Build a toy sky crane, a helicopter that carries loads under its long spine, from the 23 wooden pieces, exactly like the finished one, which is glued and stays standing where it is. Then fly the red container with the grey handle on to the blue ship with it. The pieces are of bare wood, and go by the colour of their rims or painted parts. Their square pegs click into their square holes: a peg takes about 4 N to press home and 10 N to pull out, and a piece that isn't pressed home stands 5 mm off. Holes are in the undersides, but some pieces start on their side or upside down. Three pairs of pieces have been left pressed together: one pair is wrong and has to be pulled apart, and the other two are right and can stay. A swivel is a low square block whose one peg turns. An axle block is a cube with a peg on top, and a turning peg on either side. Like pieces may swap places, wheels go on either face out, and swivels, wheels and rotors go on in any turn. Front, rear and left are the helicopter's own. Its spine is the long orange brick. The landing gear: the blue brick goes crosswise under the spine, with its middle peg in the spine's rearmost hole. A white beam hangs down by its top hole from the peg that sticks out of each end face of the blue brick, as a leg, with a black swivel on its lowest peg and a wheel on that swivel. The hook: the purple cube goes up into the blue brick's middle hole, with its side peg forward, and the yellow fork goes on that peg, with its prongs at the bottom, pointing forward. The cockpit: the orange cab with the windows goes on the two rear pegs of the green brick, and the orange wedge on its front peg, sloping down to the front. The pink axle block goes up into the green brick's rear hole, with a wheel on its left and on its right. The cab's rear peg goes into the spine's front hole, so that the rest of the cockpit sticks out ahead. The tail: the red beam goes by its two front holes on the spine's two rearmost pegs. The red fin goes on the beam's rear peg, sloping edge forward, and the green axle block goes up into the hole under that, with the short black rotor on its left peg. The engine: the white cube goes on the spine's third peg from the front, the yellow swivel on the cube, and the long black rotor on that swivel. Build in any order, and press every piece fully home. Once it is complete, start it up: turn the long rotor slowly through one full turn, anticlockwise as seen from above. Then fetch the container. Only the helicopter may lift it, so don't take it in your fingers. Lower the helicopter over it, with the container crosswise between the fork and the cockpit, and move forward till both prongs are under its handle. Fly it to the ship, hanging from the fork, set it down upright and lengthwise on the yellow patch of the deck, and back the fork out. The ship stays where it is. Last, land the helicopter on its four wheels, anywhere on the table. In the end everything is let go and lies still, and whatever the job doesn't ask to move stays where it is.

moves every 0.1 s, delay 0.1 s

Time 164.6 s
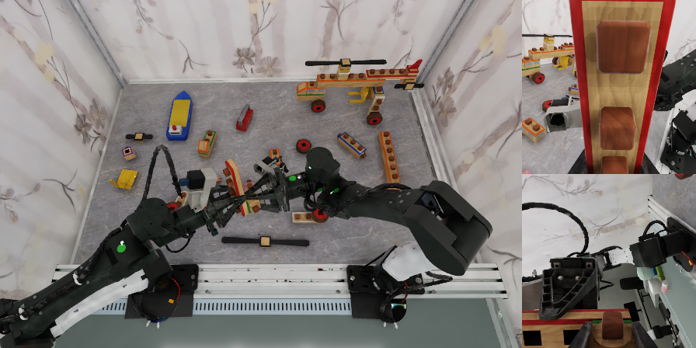C563 R486668316404506472513596477031 L486653316587508549549472418031

R502507503 L500507500
R502507506500502499490 L500507499498500503490
R503507508500503499490 L499508499498500503490
R504508511500504499490 L498509498498500503490
R504508511500504499490 L498509498498500503490
R504508511500504499490 L498509498498500503490
R504508510499504499490 L499509498498500503490
R504508510499504499490 L499509498498500503490
R504508509499503499490 L499509498498500503490
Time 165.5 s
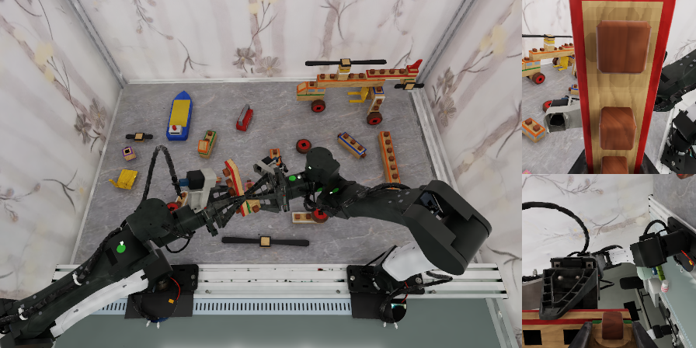C563 R486668316404505471512597477031 L485653316587507550550472418031

R504508508499504498490 L499508499498500503490
R504507508499504498490 L499507499498500503490
R504506508499504498490 L499507499498501503490
R504506508499504498490 L499507499498501503490
R504506507499504499490 L499506499498501503490
R504506508499504499490 L500506498498501503490
R504506507499504499490 L500506498498501503490
R504506508499504498490 L500506499498501503490
